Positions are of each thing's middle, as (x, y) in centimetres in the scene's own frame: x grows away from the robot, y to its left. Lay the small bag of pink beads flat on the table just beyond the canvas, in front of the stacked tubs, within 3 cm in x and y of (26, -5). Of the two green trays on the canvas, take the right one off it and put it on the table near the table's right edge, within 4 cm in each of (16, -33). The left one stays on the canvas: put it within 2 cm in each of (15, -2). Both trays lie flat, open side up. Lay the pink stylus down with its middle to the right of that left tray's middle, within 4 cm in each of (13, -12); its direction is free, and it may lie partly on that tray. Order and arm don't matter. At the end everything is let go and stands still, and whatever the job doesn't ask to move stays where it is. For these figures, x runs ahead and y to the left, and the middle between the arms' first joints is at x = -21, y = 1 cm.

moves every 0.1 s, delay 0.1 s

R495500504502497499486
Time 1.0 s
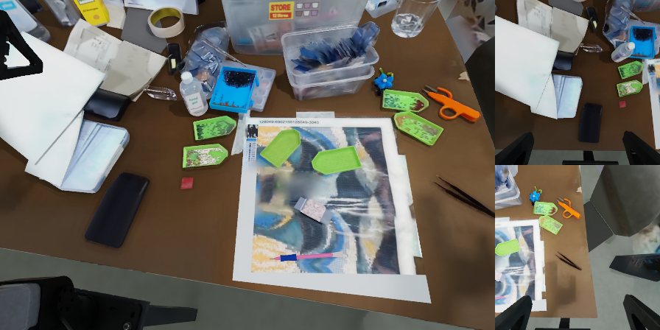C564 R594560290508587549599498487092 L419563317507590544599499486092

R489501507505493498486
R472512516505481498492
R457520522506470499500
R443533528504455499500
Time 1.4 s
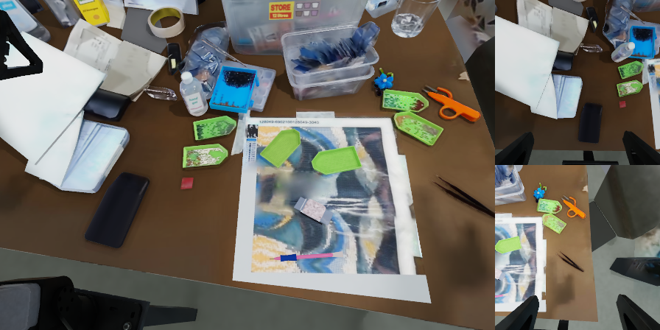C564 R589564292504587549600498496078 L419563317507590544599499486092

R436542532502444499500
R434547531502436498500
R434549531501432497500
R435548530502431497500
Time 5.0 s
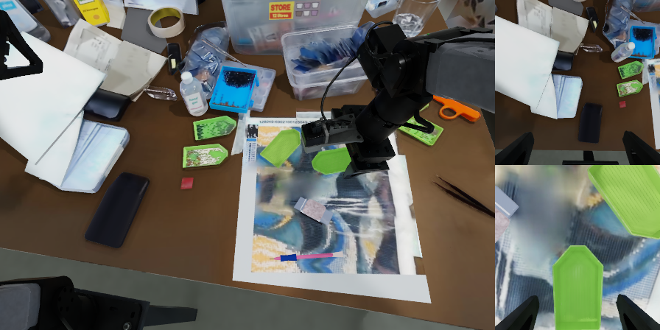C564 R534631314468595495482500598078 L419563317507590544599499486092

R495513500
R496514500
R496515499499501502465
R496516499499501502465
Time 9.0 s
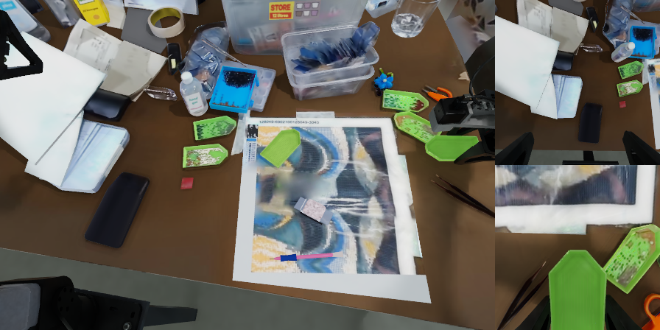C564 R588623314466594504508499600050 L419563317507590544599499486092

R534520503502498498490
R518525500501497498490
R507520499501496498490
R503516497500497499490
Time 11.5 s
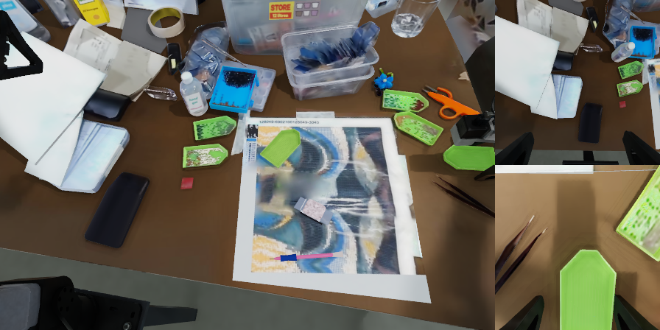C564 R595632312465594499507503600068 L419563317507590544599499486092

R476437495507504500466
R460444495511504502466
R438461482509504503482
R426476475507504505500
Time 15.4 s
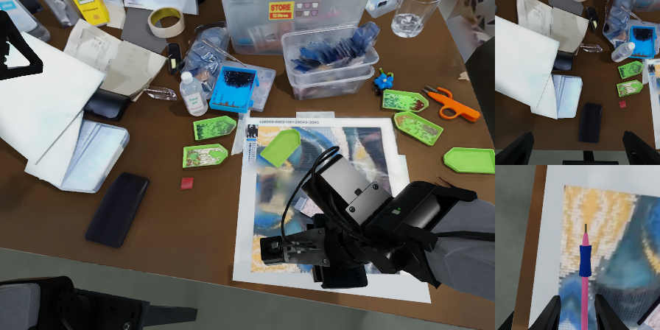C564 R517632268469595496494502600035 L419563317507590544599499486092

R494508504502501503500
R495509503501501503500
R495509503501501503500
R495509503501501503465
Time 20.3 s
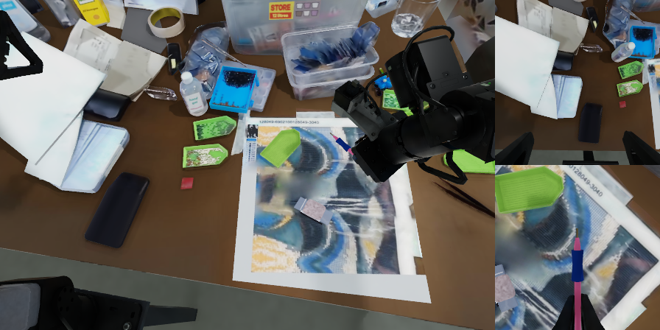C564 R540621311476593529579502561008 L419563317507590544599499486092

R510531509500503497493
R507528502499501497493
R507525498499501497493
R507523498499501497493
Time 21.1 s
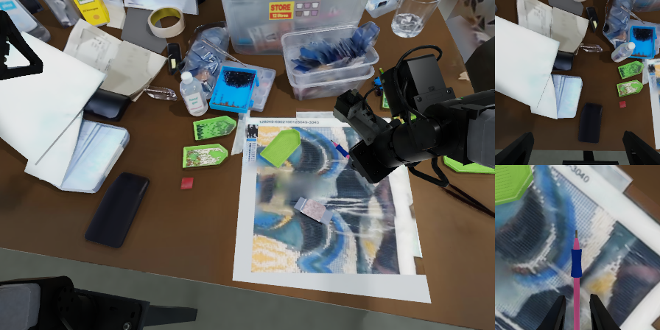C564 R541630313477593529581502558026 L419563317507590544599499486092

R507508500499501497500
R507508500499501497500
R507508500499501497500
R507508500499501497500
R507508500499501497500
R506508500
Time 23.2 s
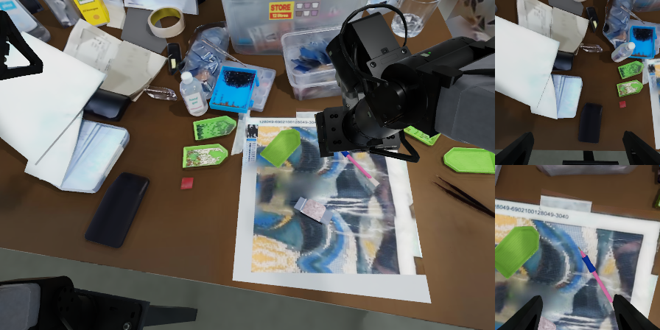C564 R527615317500594533600502492077 L419563317507590544599499486092

R458498493498573494500
R457499498500558495500
R462503499500543496500
R481511496499524496500
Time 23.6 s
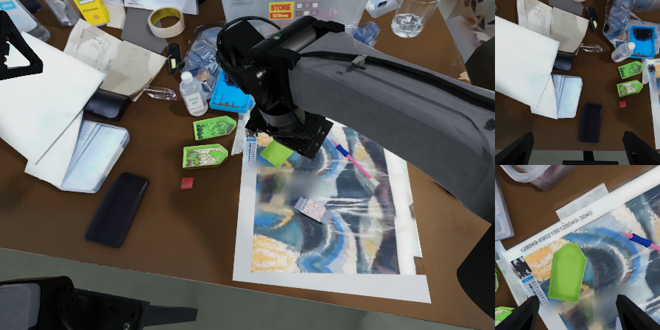C564 R507617321515595529583504444078 L419563317507590544599499486092

R492517497499511496500
R505512493498504494500
R506505494499502494500
R506502494499501495500
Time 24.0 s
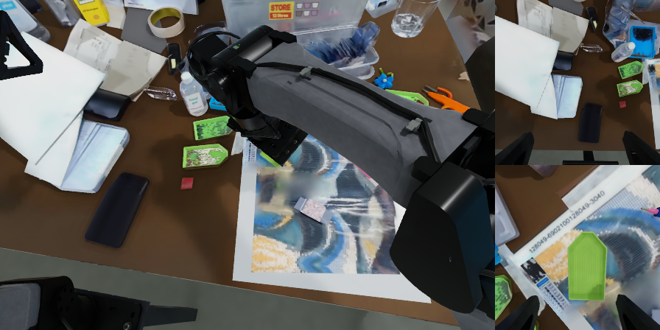C564 R501622322517595527575505434078 L419563317507590544599499486092

R507501495499501495500
R507502495499501495500
R506502494499501495500
R506502494499501495500
R506501494499501495500
R507502495499501495500
R507502495499501495500
R507502495499501495500
R506502494499501495500
R506502494499501495500
R506502494499500496500
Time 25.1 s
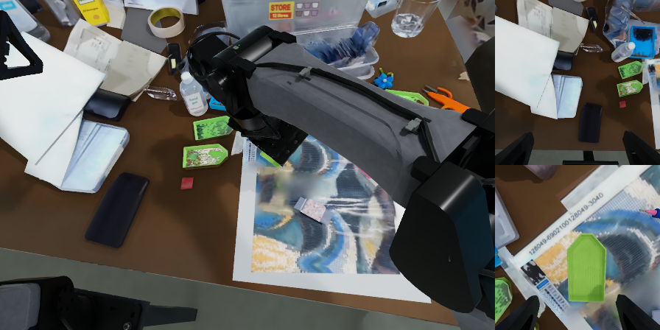C564 R502622323518594528574505433078 L419563317507590544599499486092

R506502494498500496500
R507499502502500499500
R507495511505499502500
R509514509503499500500
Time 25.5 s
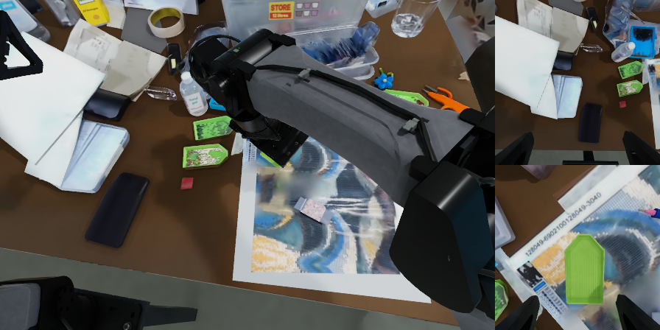C564 R502624322519594527574504433078 L419563317507590544599499486092

R511526508501499498500
R507521505
R503515502501497498500
R501512500500497498500
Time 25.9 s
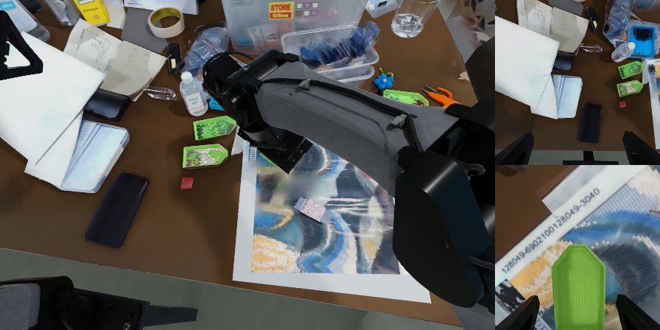C564 R505632323519594527573505432078 L419563317507590544599499486092

R503513497499497497500
R504513496498497496465
R504514496498498497465
R502512497498498498481
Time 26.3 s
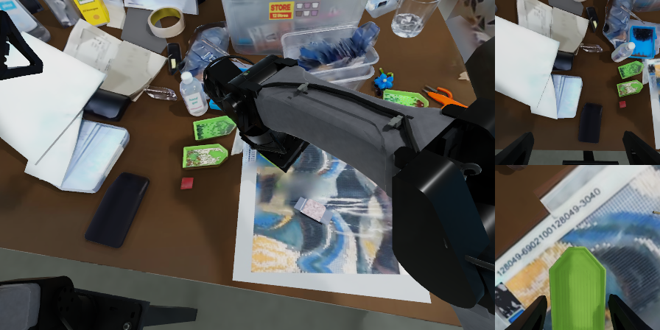C564 R506633323521594528574503433056 L419563317507590544599499486092

R501509497498498499493
R504485493497498498493
R507460489496498498493
R506449490497498499490
R505441491
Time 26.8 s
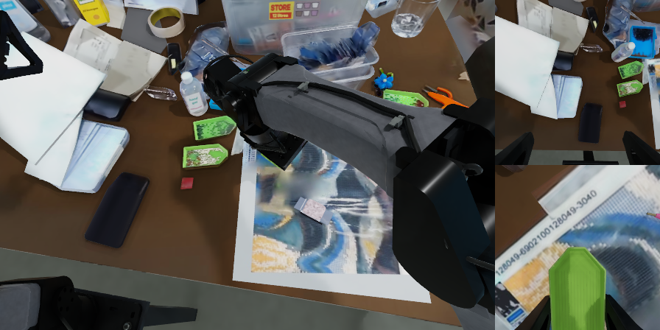C564 R506629323522594527574502433051 L419563317507590544599499486092

R504457492498498499490
R504473492497498498490
R503488493497498499490
R501497496499498500490
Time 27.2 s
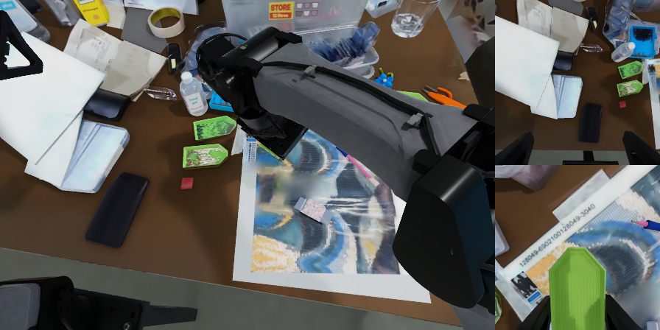C564 R506623324522594528574502433051 L419563317507590544599499486092

R500498496
R500498496
R500494497
R500493497
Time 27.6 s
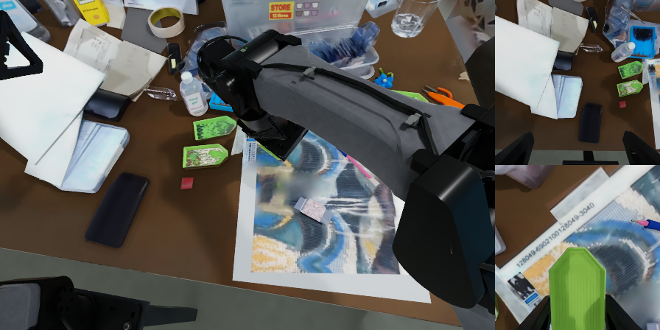C564 R506624323522594527574502433051 L419563317507590544599499486092

R500493497
R500494496
R500494497
R500494497
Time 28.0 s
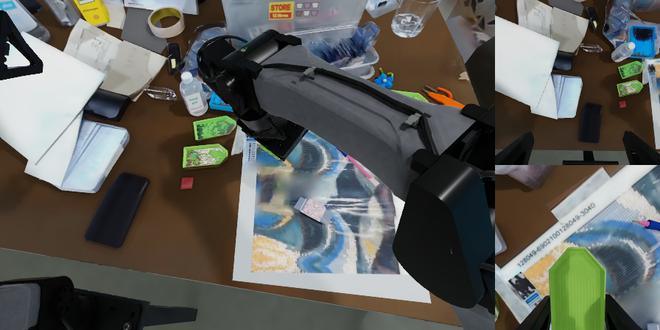C564 R506624324522594527575502434051 L419563317507590544599499486092

R500494497
R500494497
R500494497
R500494497
R500494497
R500484502502490504490
R499475508505481509490
R509478510506472509490
R518482516509468508490
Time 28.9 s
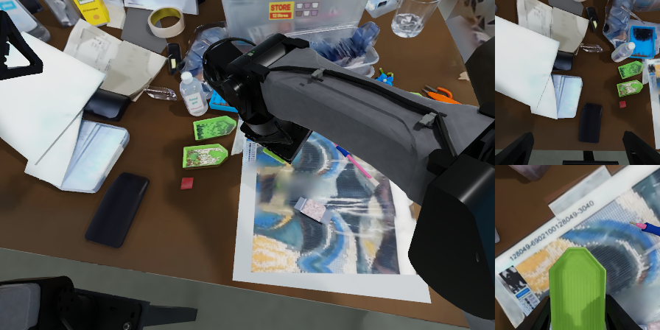C564 R508623321518594528581501442051 L419563317507590544599499486092

R519508512505477505490
R512533508501487502490
R501534507502494500490
R498526506503498498490
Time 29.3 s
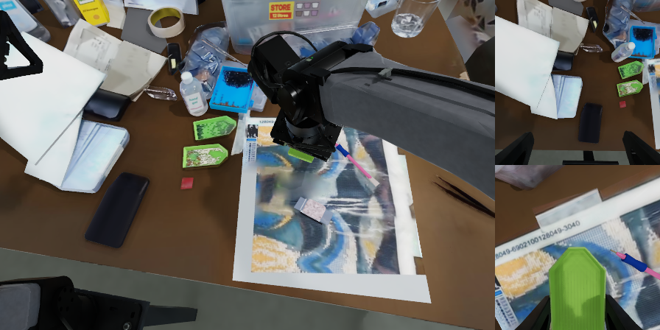C564 R518626321512595530591502458051 L419563317507590544599499486092

R496521507503499499490
R497521506502500498490
R498518504501499498520
R499513503500500497520
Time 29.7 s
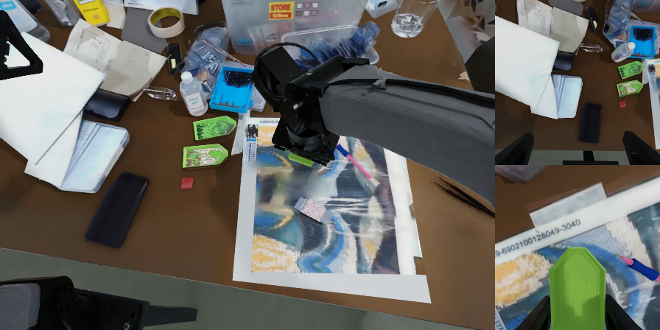C564 R518629322511594532591503459053 L419563317507590544599499486092

R499509503500500498514
R498508504
R498508504
R498508504
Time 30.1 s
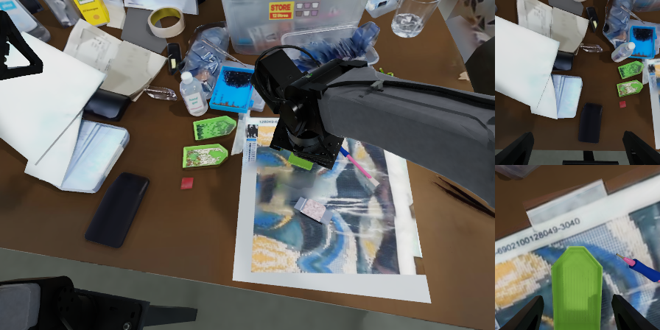C564 R518630322511594531591503459069 L419563317507590544599499486092

R498508504
R498508504
R498507504
R498504504
R498503505
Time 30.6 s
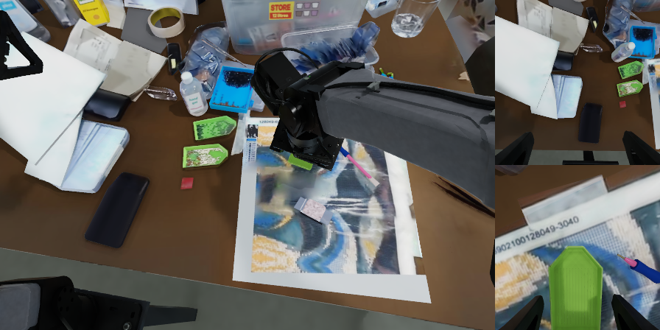C564 R518631321512595530591502459069 L419563317507590544599499486092

R498503505
R498504504
R498503505
R498503505
R498504505
R498503505
R498503504
R498503505
R499484503502499498500
R500465502502498498500
R499455504506490497500
R498449503510482496500
R492442498522467497492
R485437494532454499492
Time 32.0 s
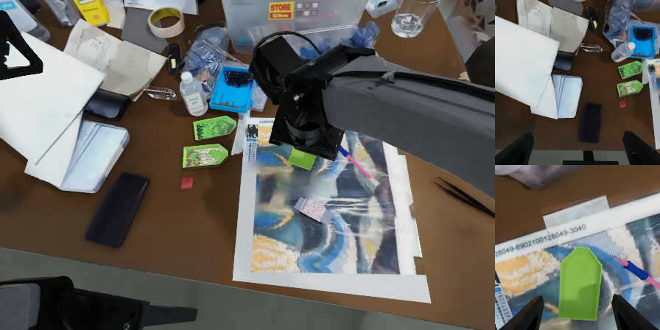C564 R518623322510593535595502469068 L419563317507590544599499486092

R481447480538443503495
R475452475541436508500
R476463466540432512500
R475467461539430515500
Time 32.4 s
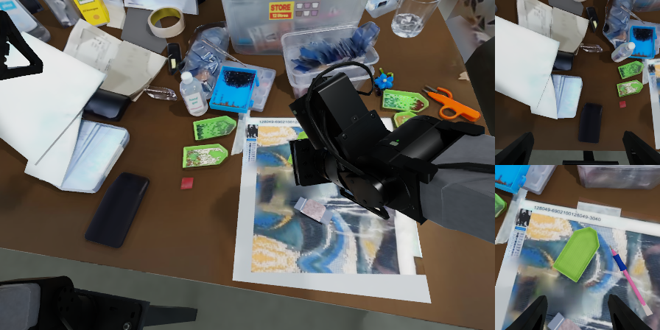C564 R520615307485582555597502522062 L419563317507590544599499486092

R481471461536436518500
R487472460533442520500
R490477468527456518500
R492483474522467516500
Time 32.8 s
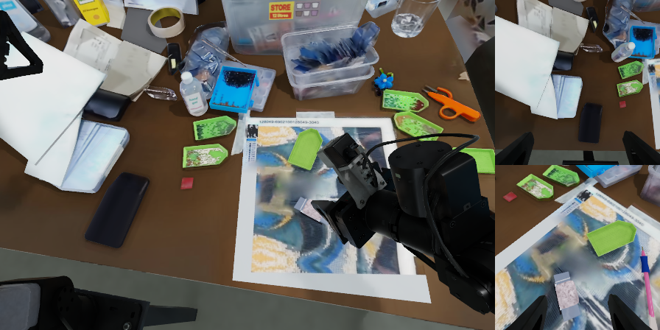C564 R524617291447567552571503570062 L419563317507590544599499486092

R493497486513481510500
R497510494506492504500
R494504501505496503500
R493497504505498504500
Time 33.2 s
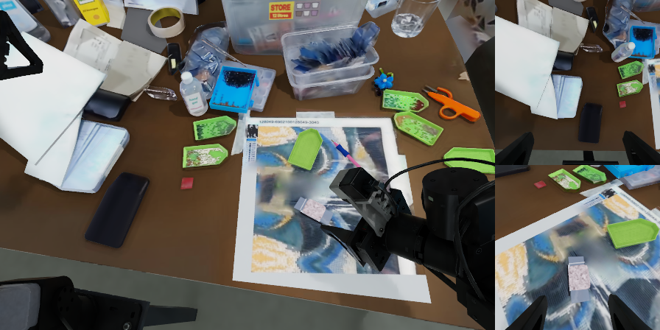C564 R525622285436562546560502580062 L419563317507590544599499486092

R493489506506498505500
R493487507507498505500
R494488506506498505500
R494489505506498505500
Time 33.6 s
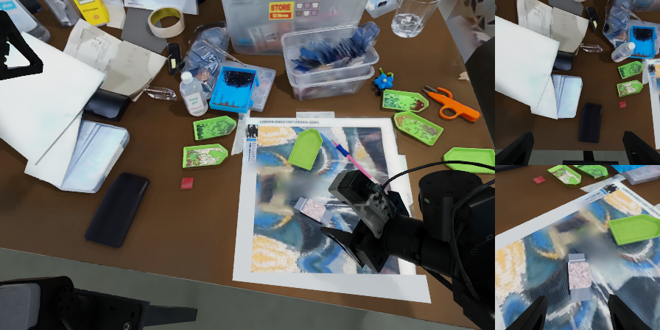C564 R525623285436562546560502580062 L419563317507590544599499486092

R494489505505498504500
R493490504505498504500
R494490504505498504500
R494489505505498504500
R495489505505498504500
R494489505505498504500
R494490504505498504500
R494490504505498504500
R494489505505498504500
R494490505505498504500
R482484513509494508500
R470478521513489511500
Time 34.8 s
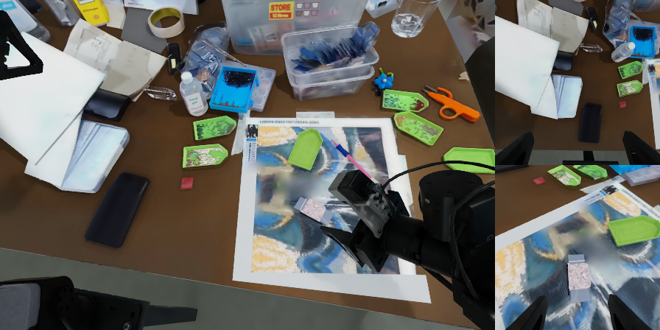C564 R525623285436561546560501580062 L419563317507590544599499486092

R467487522512488510500
R466490522512487510500
R477496517510492508500
R488502511508496505500
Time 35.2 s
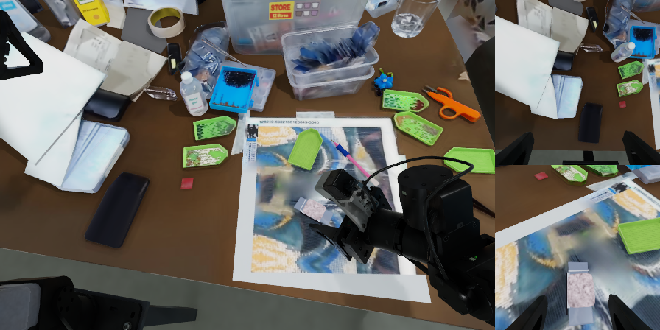C564 R521629288433561542555503583062 L419563317507590544599499486092

R492501506507497504500
R493504502505497504500
R494505501504497503500
R494507501504498503500
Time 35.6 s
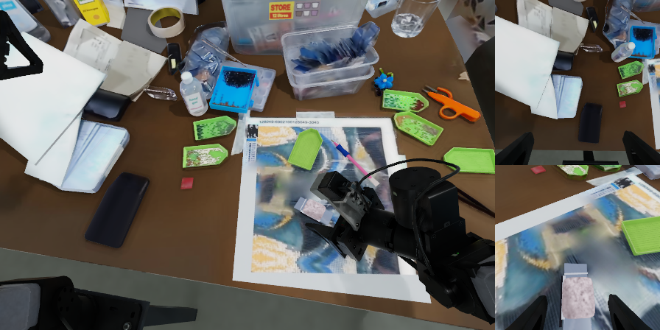C564 R520632290432559543554501584062 L419563317507590544599499486092

R496508498502498502500
R498509496
R499509494498499500460
R500510493498499500460
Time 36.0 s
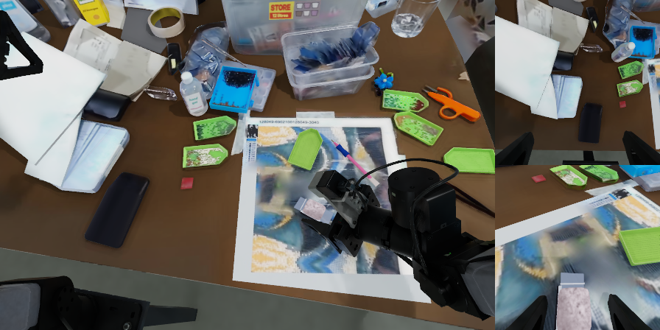C564 R518632292430555545553499585052 L419563317507590544599499486092

R501509493498499499480
R501508493498499499493
R503494491494499497493
R504481488491499496493
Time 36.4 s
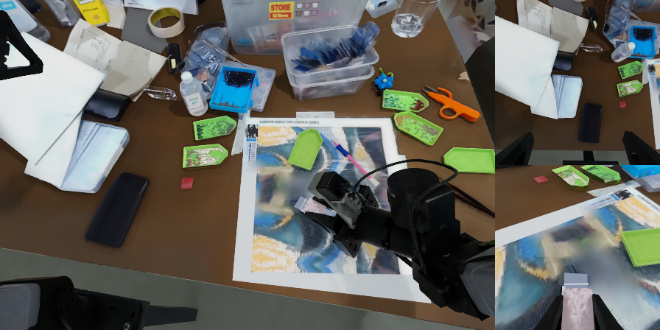C564 R518632291429556544553499585029 L419563317507590544599499486092

R503467491494499497490
R500456497499499500490
R497460502502499502504
R496467505504499502500
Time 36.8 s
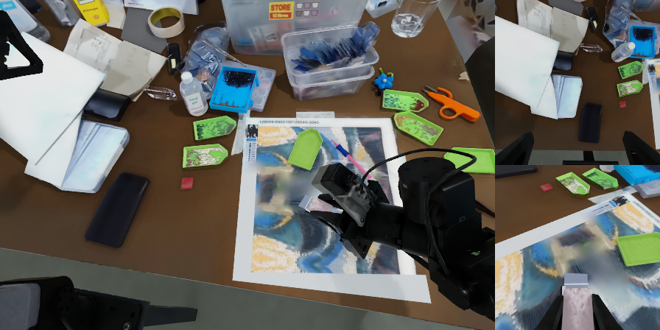C564 R519623289431559542553501585028 L419563317507590544599499486092

R497488504502499502500
R497503502501500501500
R497502503
R497501503502499502500
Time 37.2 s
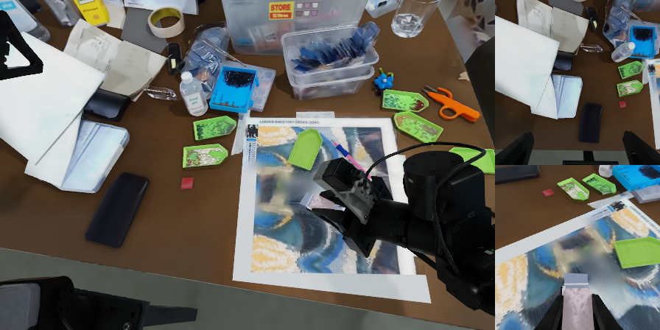C564 R520622289432560541553502585028 L419563317507590544599499486092

R495495504504499503500
R495493504505499504500
R495493504505499504500
R495493504504499503500
